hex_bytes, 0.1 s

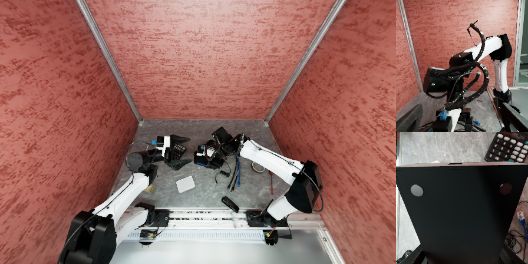R 61 630 310, -52 85 2, 4 0 100, 67. L -39 436 262, 98 -21 7, 9 7 -99, 92. Camera 800, 1 77 64, 100 -1 0

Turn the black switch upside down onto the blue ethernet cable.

7CA83F89480B70D7F76E9800800800800800800000
